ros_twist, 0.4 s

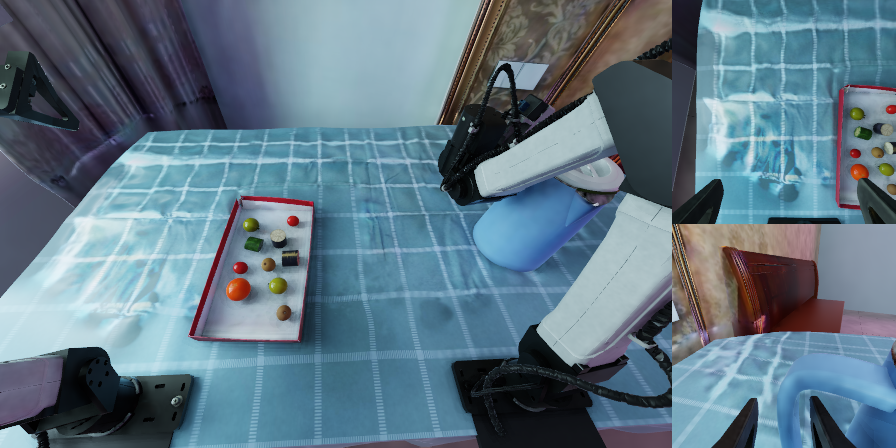R 384 -427 168, 21 -98 -1, -98 -21 2, 38. L 271 352 301, 45 0 -89, 0 -100 -1, 94. Camera -17 -5 462, 60 -4 -80, -4 -100 2

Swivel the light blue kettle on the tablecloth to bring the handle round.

right_twist: {linear: {x: -0.003, y: -0.001, z: 0.000}, angular: {x: 0.00, y: 0.00, z: -0.02}}
right_gripper: {position: 0.032}
left_twist: {linear: {x: 0.000, y: 0.000, z: 0.000}, angular: {x: 0.00, y: 0.00, z: 0.00}}
left_gripper: {position: 0.094}
